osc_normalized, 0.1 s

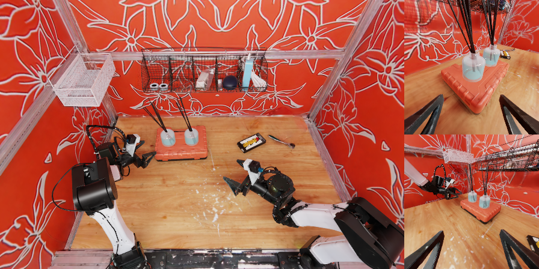R 281 -49 180, 63 78 -2, 78 -63 0, 92. L 444 320 109, 69 -70 -19, -71 -71 5, 92. Camera -130 69 877, 65 0 -76, 0 -100 0

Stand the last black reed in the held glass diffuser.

[0.000, 0.000, 0.000, 0.000, 0.000, 0.000, -0.99, 0.002, 0.001, 0.000, 0.000, 0.000, 0.000, -0.99]
